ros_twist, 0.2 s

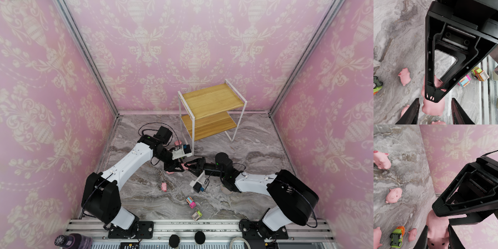R 246 46 162, 23 95 -20, 15 17 97, 24. L 243 76 164, -9 -62 -78, -97 -11 20, 43. Camera -101 42 906, 63 1 -77, 0 -100 -1

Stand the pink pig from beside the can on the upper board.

right_twist: {linear: {x: 0.006, y: 0.000, z: -0.003}, angular: {x: -0.02, y: 0.01, z: -0.03}}
right_gripper: {position: 0.000}
left_twist: {linear: {x: 0.001, y: 0.007, z: 0.010}, angular: {x: 0.00, y: 0.00, z: 0.00}}
left_gripper: {position: 0.044}
